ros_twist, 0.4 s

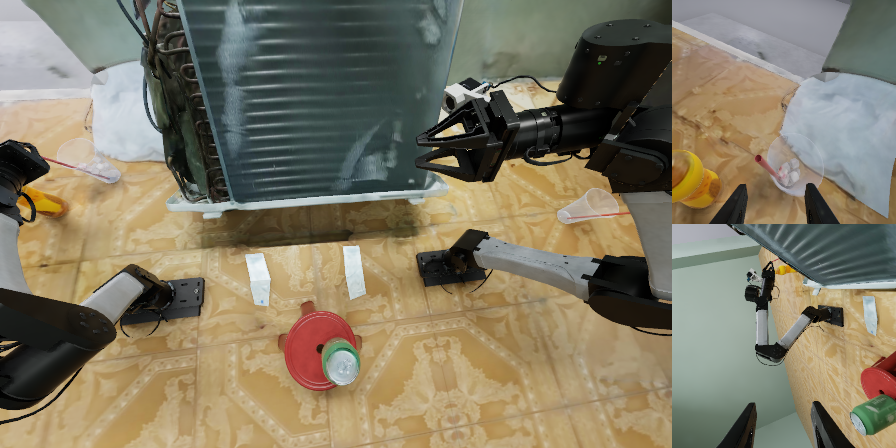R 104 -161 417, 8 95 -30, -21 -28 -94, 41. L 291 575 220, 81 36 -47, 46 -88 12, 41. Camera -82 7 696, 32 -11 -94, -12 -99 7

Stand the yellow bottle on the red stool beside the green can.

right_twist: {linear: {x: 0.000, y: 0.000, z: 0.000}, angular: {x: 0.00, y: 0.00, z: 0.00}}
right_gripper: {position: 0.042}
left_twist: {linear: {x: 0.000, y: 0.000, z: 0.000}, angular: {x: 0.00, y: 0.00, z: 0.00}}
left_gripper: {position: 0.042}
